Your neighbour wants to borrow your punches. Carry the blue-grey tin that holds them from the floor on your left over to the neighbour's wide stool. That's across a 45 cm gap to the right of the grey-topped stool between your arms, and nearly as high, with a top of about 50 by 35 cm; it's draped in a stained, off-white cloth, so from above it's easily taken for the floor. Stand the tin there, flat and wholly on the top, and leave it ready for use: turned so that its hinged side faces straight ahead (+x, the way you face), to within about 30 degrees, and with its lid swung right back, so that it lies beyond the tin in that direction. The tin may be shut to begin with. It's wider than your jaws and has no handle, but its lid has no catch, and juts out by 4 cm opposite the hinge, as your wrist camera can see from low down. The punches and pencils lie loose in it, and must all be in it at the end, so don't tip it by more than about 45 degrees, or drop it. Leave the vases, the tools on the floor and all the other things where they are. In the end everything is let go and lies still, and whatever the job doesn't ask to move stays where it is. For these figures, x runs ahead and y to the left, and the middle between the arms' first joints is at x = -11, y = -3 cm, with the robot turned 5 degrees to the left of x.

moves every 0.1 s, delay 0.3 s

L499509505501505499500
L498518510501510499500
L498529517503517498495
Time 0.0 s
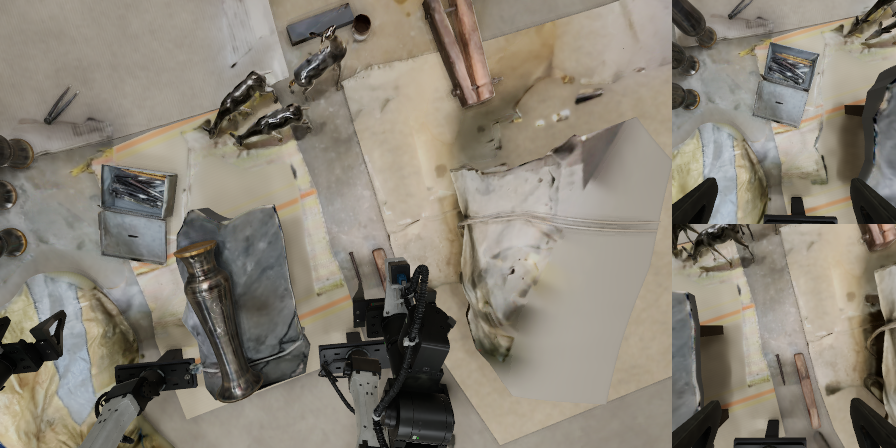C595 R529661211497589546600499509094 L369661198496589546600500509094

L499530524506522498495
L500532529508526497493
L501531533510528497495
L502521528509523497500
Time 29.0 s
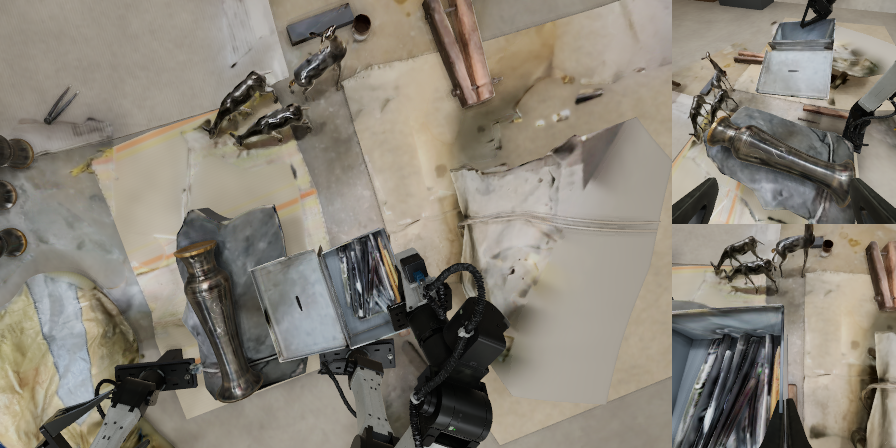C595 R534653220478579557594501534002 L425632167574547548554500416093

R532475508515515501499 L501498499
R535475507515516500499 L501498499
R536473507515516500499 L500498499
R534473507515515499499 L501498499
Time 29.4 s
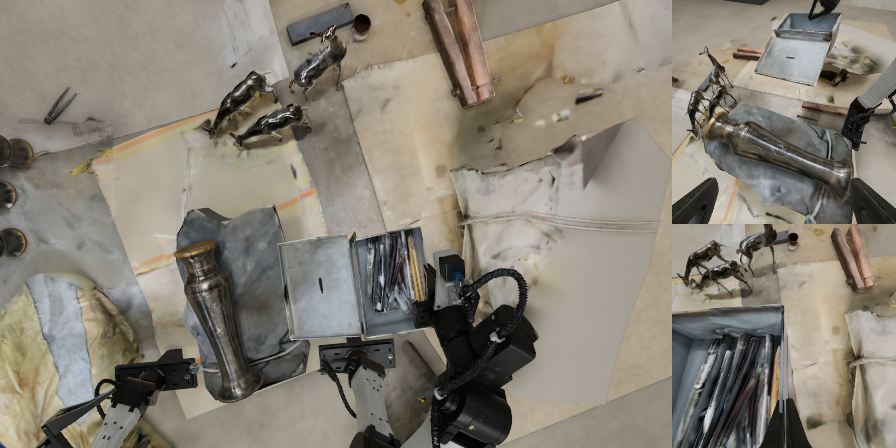C595 R548655220490579560599501516002 L424633166574548547554499416093

R537474507515515498499 L501498499
R539477507515516498499 L501498499
R538478507515515498499
R541478507515516497499
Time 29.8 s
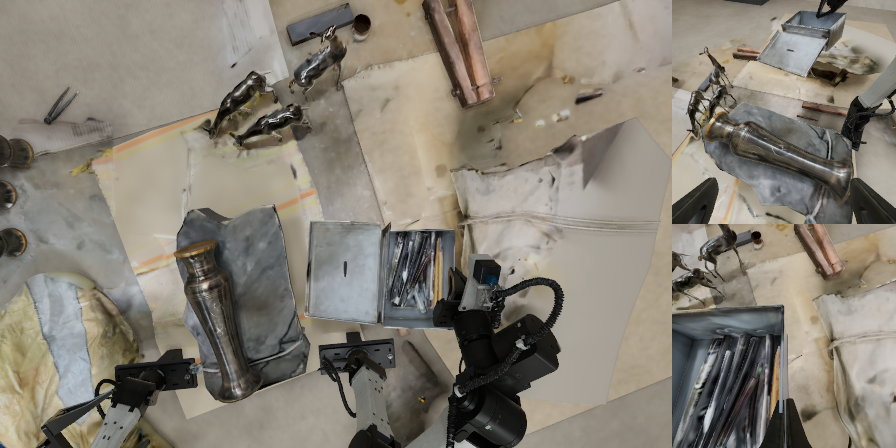C595 R560657218502579561600500497002 L424633166574548547554499416093

R543477507515516496499
R542476508515516495499
R544477506514516494499
R546477505515517494499
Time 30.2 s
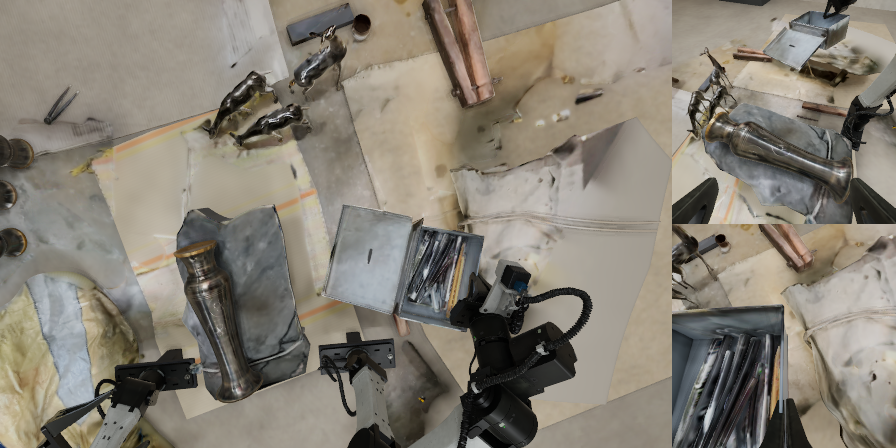C595 R572660215513580559598500478002 L424633166574548547554499416093

R545476505515516494499
R547476503515517493499
R548475503515517491499
R547474502515517491499
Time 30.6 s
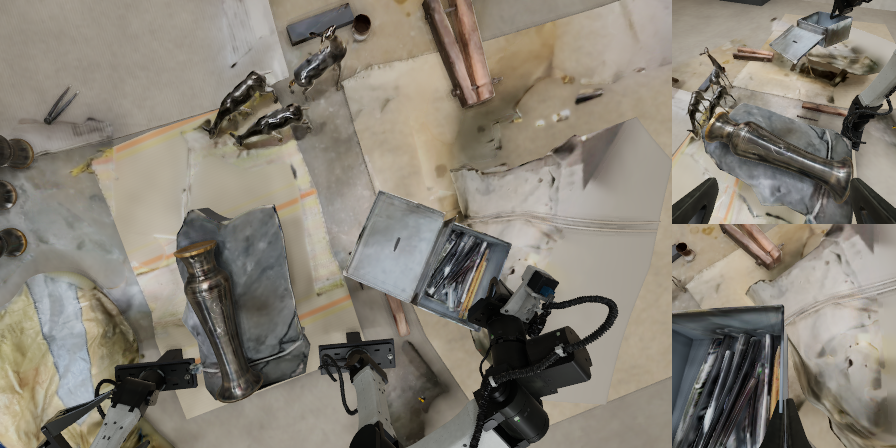C595 R584663212524580555592500461002 L424633166574548547554499416093

R550474501514517490499
R552473501514518489499
R552472501514517489499
R553472500514518488499
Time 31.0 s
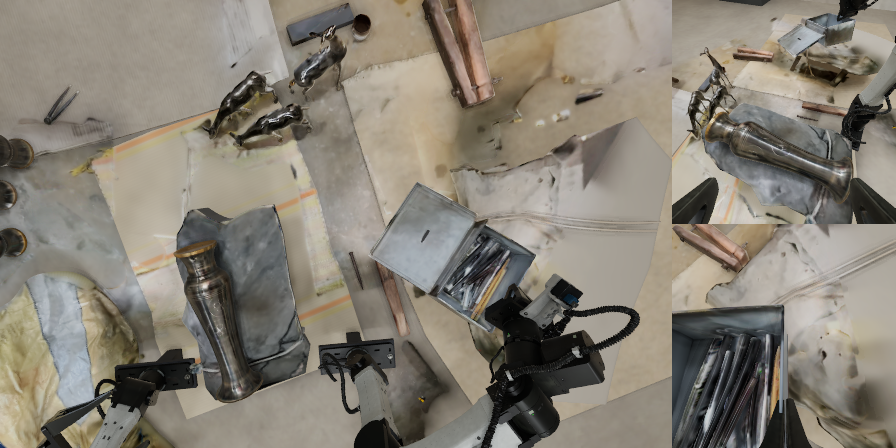C595 R595668207533581548583499445002 L424633166574548547554500416093

R554471499514518487499
R555469499514518486499
R556468498514518485499
R559467498514519484499
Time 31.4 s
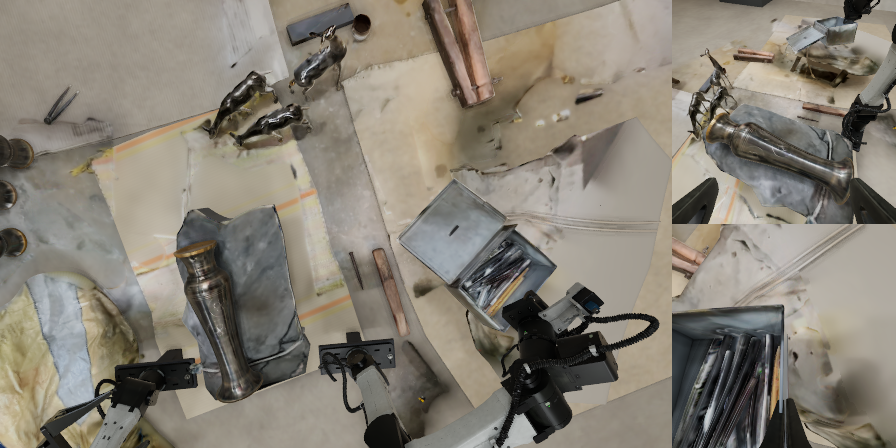C595 R606672203540582541573498432002 L424633166574548548554500416093

R559464498514519483499
R561461498514519482499
R563457497514519481499
R552448502514513480499
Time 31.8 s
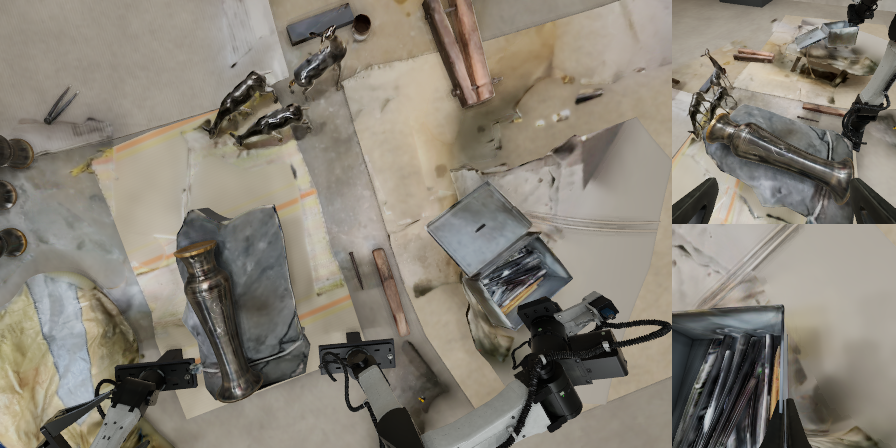C595 R619679198547583529558496419002 L424633166574548548554500416093

R542440506514509478499
R545442502513511478499
R540443504513509479499
R550450498512512479499
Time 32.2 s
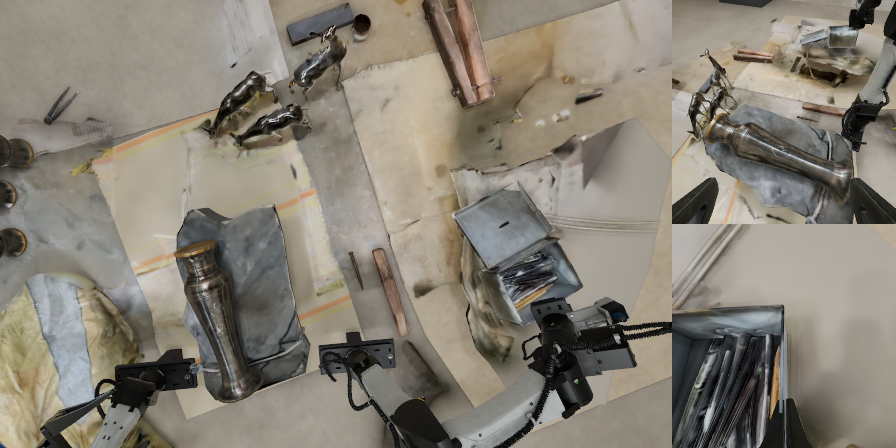C595 R628685194549584521545496411002 L424633166574548547554500416093

R558456492511515479499
R565460488510518479499
R558456491509515478499
R548455492508513479499
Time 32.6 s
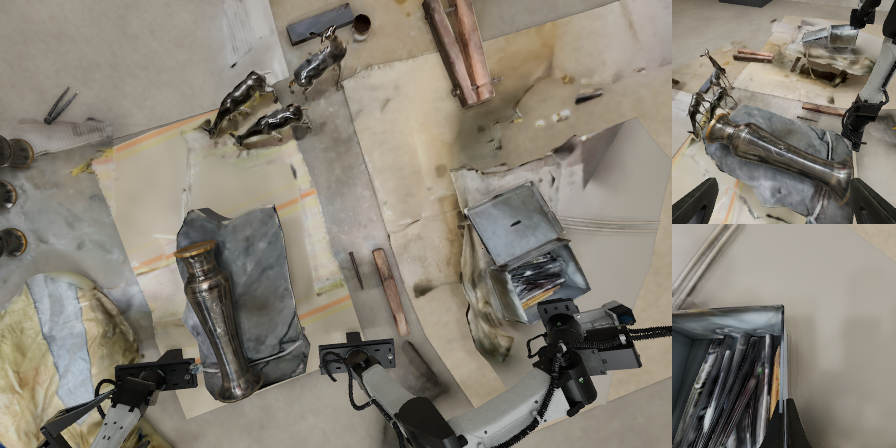C595 R633686193551584520540497408002 L424633166574548547554500416093

R543467490506512481499
R543476489505512482499
R546483487505512482499
R545488485505512483499
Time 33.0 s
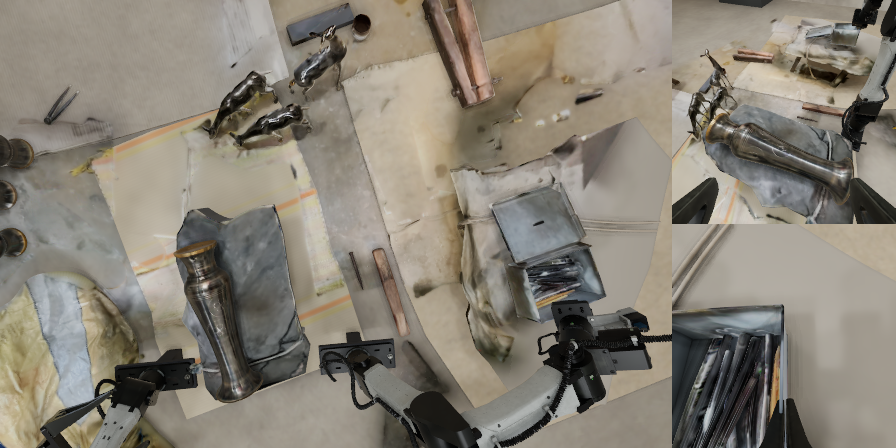C595 R641688191556581517531498405002 L424633166574548547554500416093

R537493486504511485499
R530497488503509488499
R525499489502508490499
R522500489502508491499
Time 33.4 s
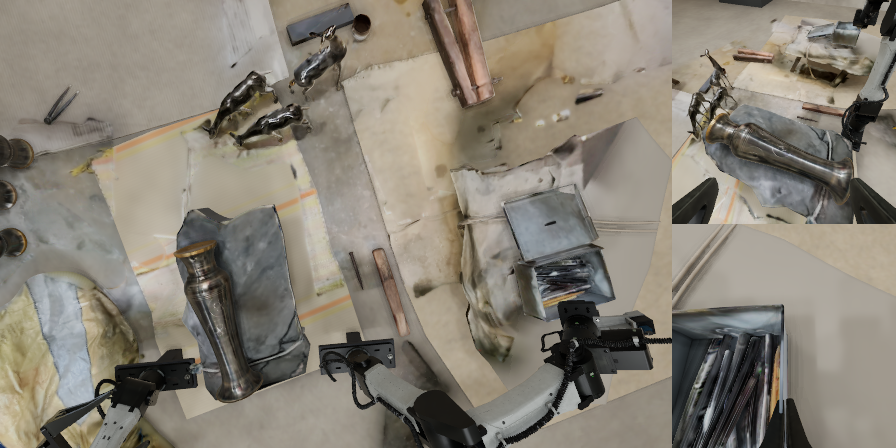C595 R647689190561578516527499404002 L424633166574548547554500416093

R519502488501508493499
R517504488501507494499
R515506488500507495499
R514509487500507496499
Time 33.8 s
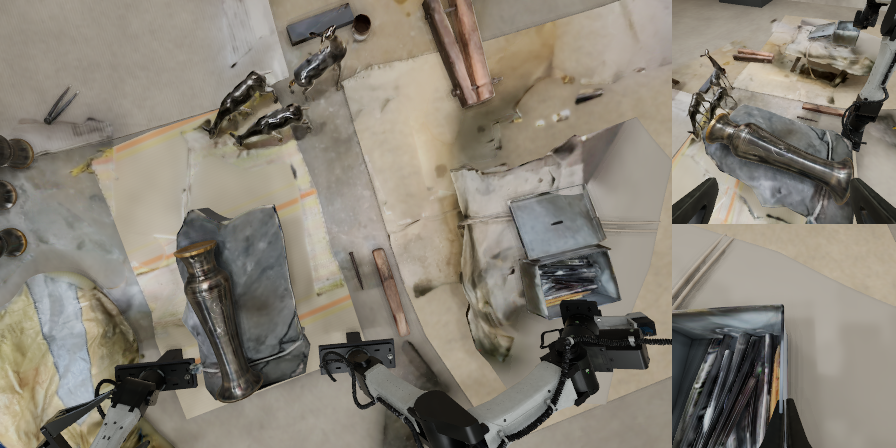C595 R650690190565574517525499403002 L424633166574548547554500416093

R512510487500507497499
R511509486499507498499
R511509487499507498499
R511508487499507498499
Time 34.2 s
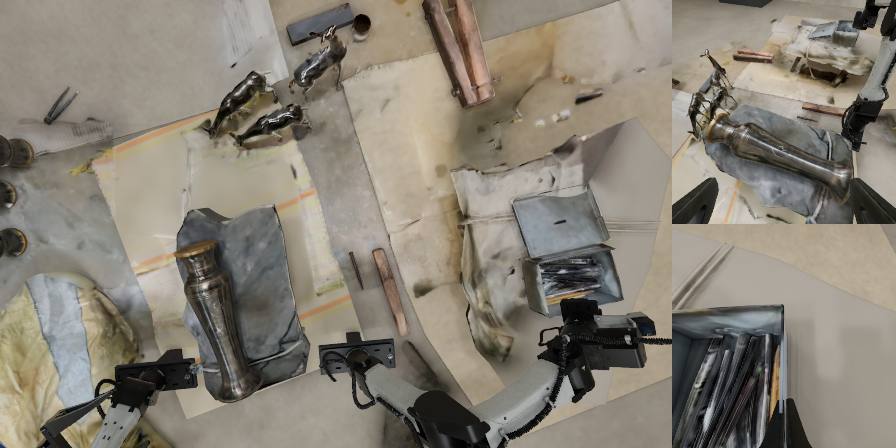C595 R652690190567572517525500403002 L424633166574548547554500416093

R511508487499506498499
R511508487499506498499
R511508487499506498499
R511508487499506498499
R511508487499506498499
R511508487499507498531
R511508487499506498531
R510507487498506498519
R508502493498503498500
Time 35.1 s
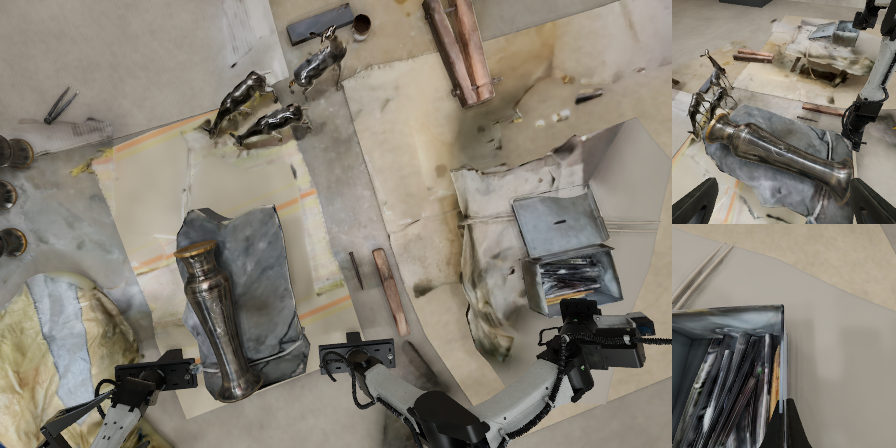C595 R652691190568572517524500403007 L424633166574548547554500416093

R505498499
R504497499
R501486499
R498475498
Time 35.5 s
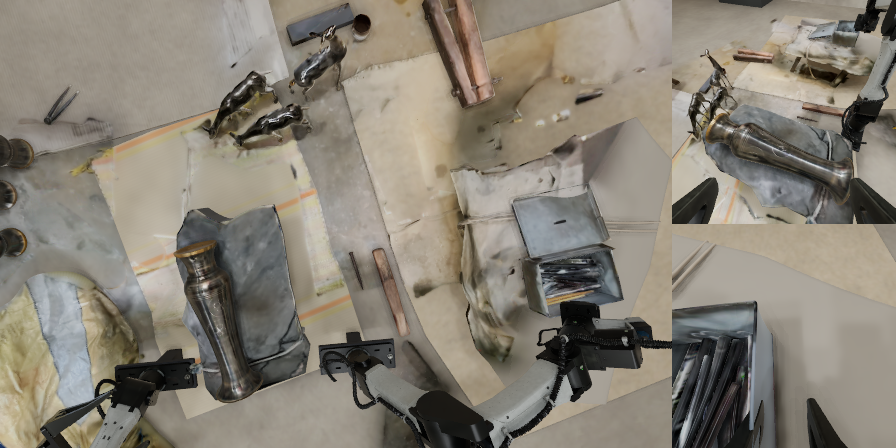C595 R653693187568572514519500402032 L424633166574548547554500416093

R492459497499500499512
R486444496499500498512
R472436494500499499530
R457434492500499501524
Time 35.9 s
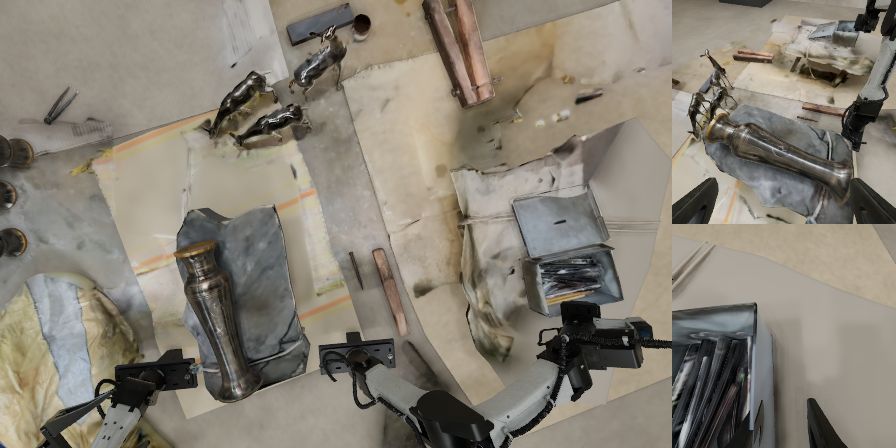C595 R654692187569571513519499402035 L424633166574548547554500416093

R446429490500498502538
R456441493501498501527
R452445496501497501514
R461466499500497503500
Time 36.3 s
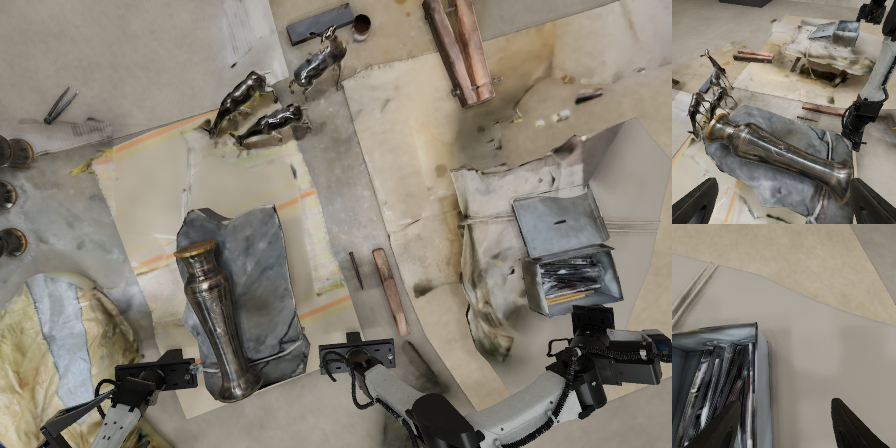C595 R651679184570570510516498401074 L424633166574548547554500416093

R468478501500497504500
R476482501500497503500
R480483502501497502500
R481481503501497500500
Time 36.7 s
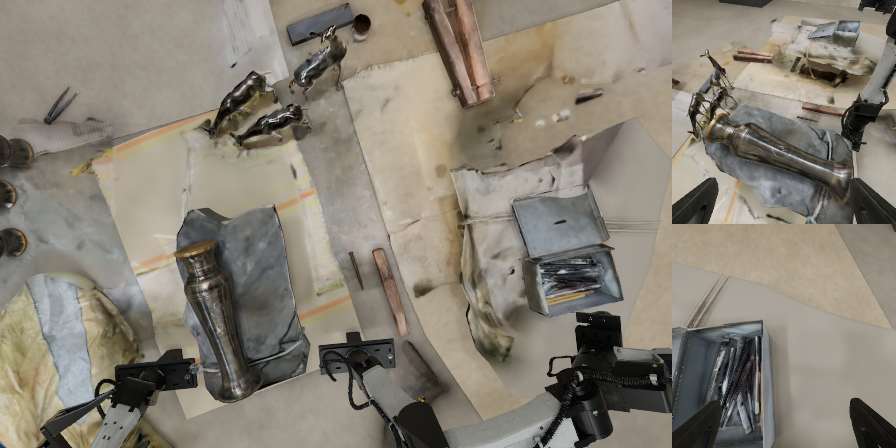C595 R643667182571569510516497401093 L424633166574548547554500416093

R482480503502497500500
R484481503502497500500
R488485502
R493494502
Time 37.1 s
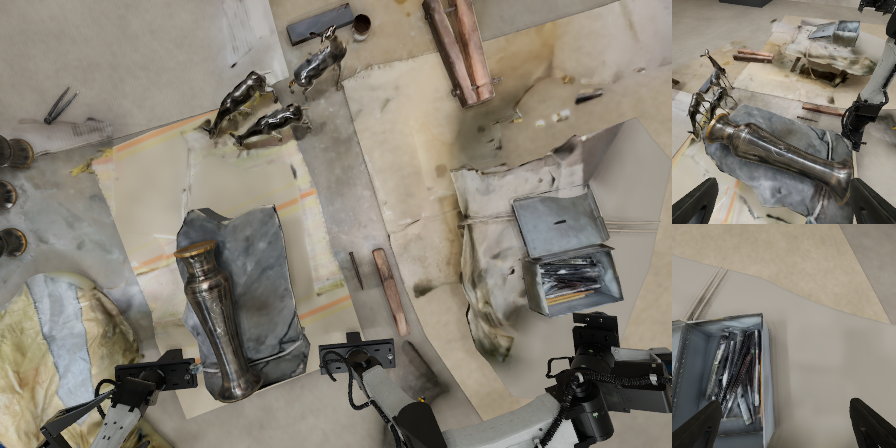C595 R641667182570571509517497401093 L424633166574548547554500416093

R496504503
R499508504
R501506503
R501506503
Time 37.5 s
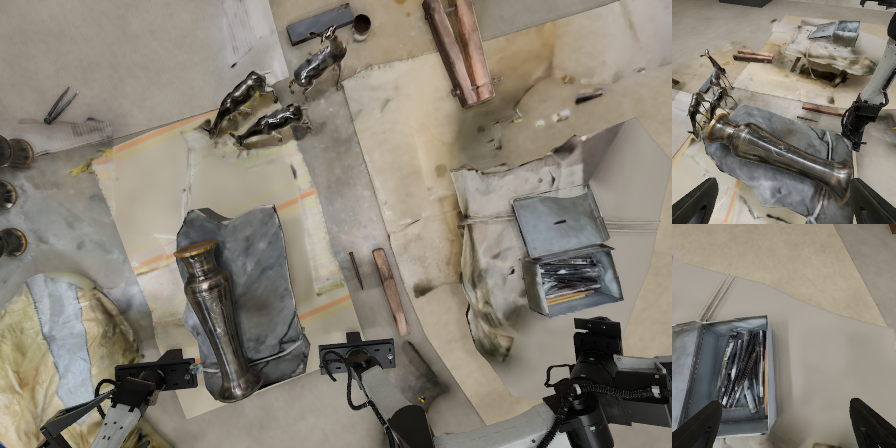C595 R638661182571570511517498402093 L424633166574548547554500416093

R502505502
R502505501
R502505501
R502505500
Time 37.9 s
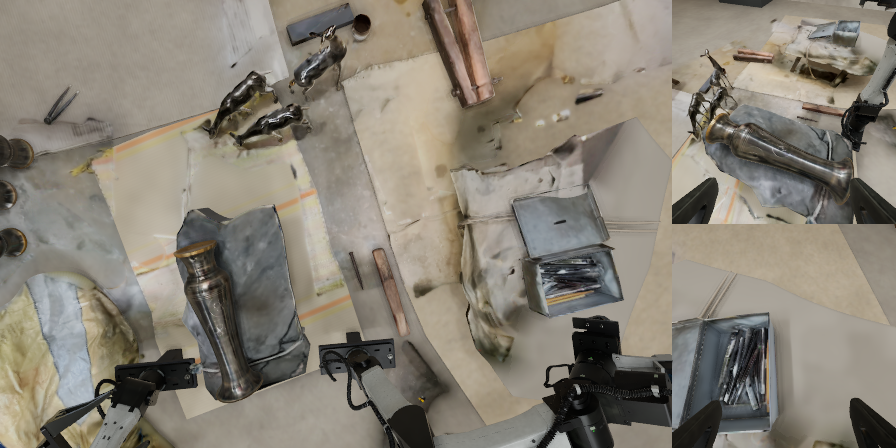C595 R637661182570570512518498402093 L424633166574548547554500416093

R502505500
R502505500
R502505500
R502505500
R502505500
R502504500
R502504500
R502503500
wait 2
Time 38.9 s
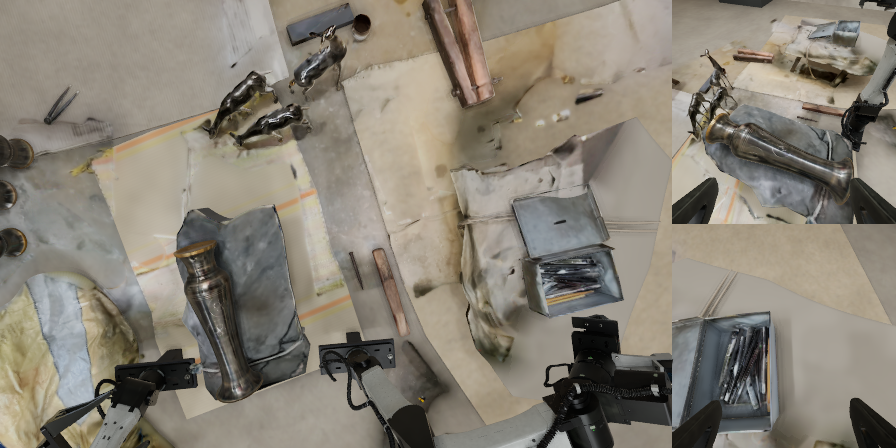C595 R637662183570571512519499402093 L424633166574548547554500416093

R501498500
R501498500
R501498500
R501498500
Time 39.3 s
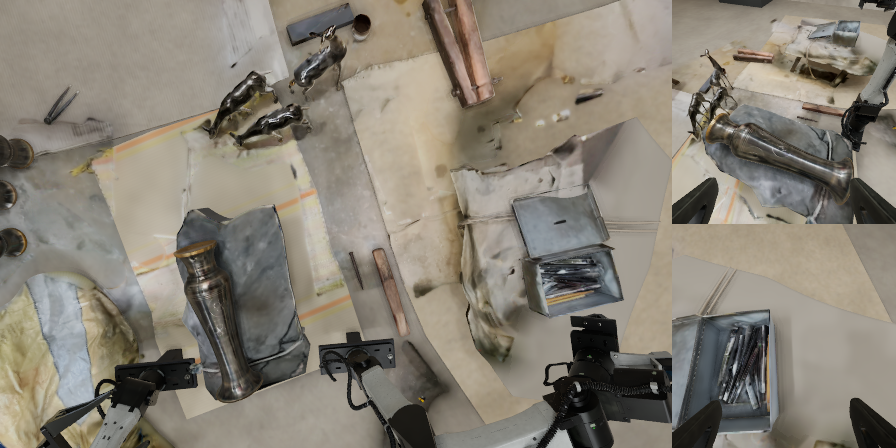C595 R637663183569571512519498402093 L424633166574548547554500416093

R501498500
R501498500
hold
hold
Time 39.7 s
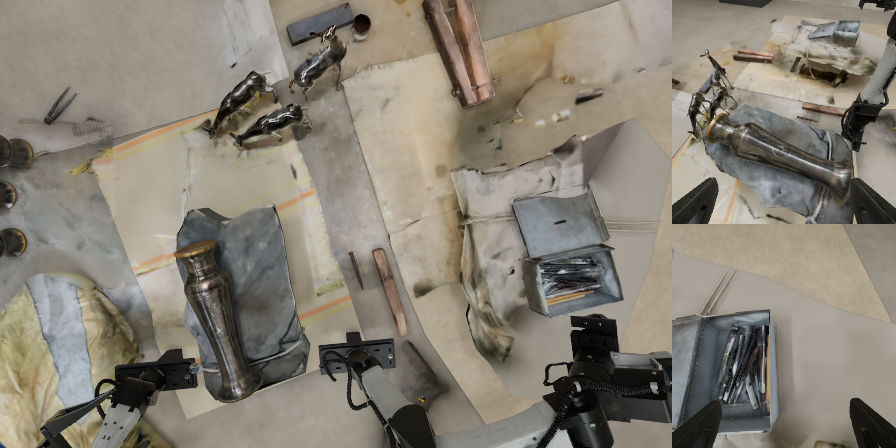C595 R637663183569571512519498402093 L424633166574548547554500416093

hold
hold
hold
hold
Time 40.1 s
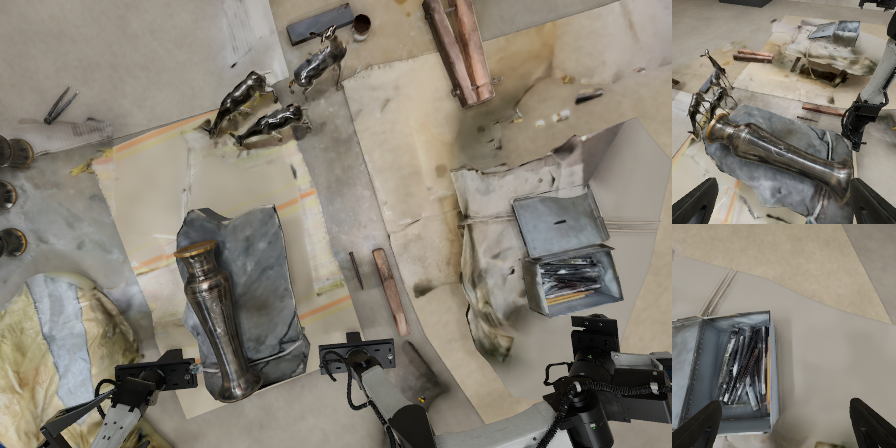C595 R638663183569571512519498402093 L424633166574548547554500416093

done
